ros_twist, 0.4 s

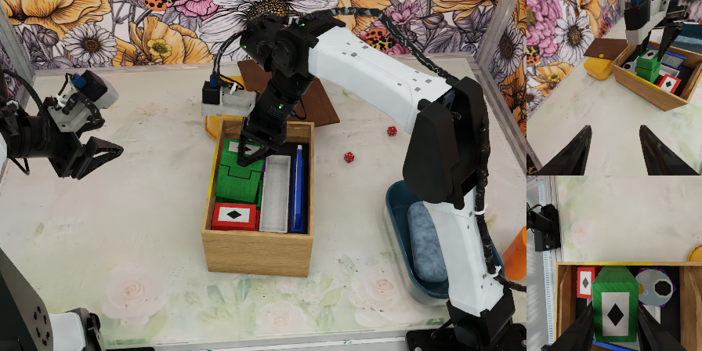R 307 44 180, -15 49 -86, 97 -12 -23, 48. L 283 257 257, 51 -62 -60, -84 -52 -17, 60. Camera -240 47 813, 61 -4 -79, -6 -100 0

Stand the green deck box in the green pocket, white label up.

right_twist: {linear: {x: -0.006, y: -0.005, z: -0.022}, angular: {x: -0.02, y: 0.02, z: 0.00}}
right_gripper: {position: 0.005}
left_twist: {linear: {x: 0.000, y: 0.000, z: 0.000}, angular: {x: 0.00, y: 0.00, z: 0.00}}
left_gripper: {position: 0.061}
